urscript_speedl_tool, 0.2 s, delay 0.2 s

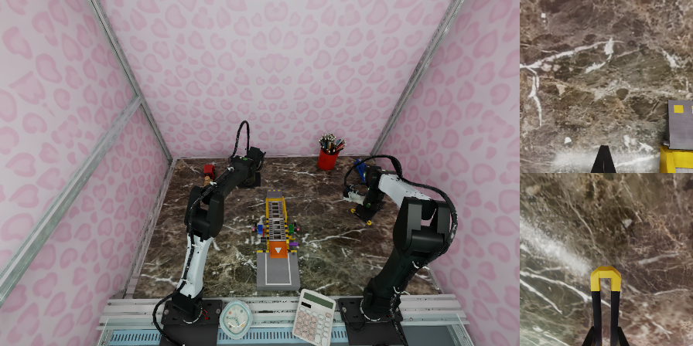R 425 810 446, 8 100 -6, 76 -2 65, 17. L -63 794 611, -3 93 36, 100 2 3, 0. Camera 876, -1 76 65, 100 2 0

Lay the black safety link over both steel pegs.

speedl(in_tool([0.018, -0.082, -0.020, -0.02, 0.00, 0.20]), a=5) # right
rq_move(246) # right
speedl(in_tool([0.043, -0.088, 0.008, 0.03, 0.17, -0.05]), a=5) # left
rq_move(255) # left
